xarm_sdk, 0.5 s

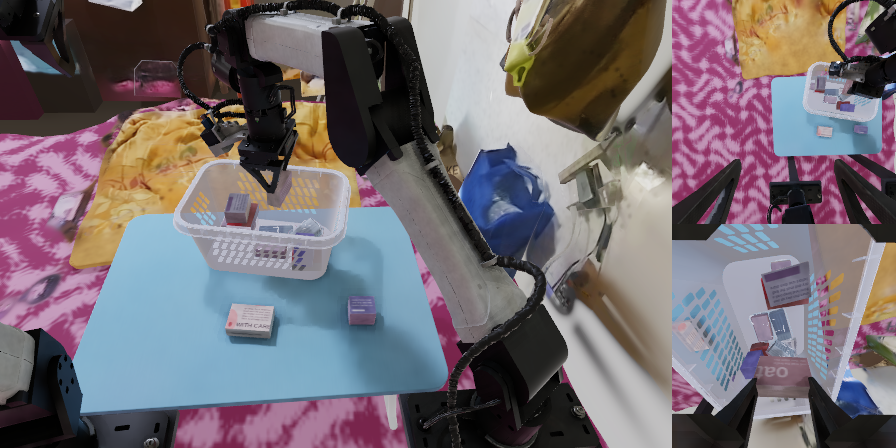R 415 23 155, 3 -8 -100, 95 -31 5, 52. L 273 266 404, 43 -3 -90, -3 -100 1, 94. Camera -166 -11 576, 73 -10 -67, -9 -99 5
right.set_servo_cartesian([415.4, 23.0, 154.6, 177.2, 3.8, 72.0])
right.set_gripper_position(471)
left.set_servo_cartesian([273.1, 266.3, 403.9, 179.2, -25.4, -1.4])
left.set_gripper_position(848)

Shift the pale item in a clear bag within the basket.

right.set_servo_cartesian([382.3, 85.1, 128.3, 179.7, 0.5, 10.9])
right.set_gripper_position(460)
left.set_servo_cartesian([273.1, 266.3, 403.9, 179.1, -25.5, -1.5])
left.set_gripper_position(846)
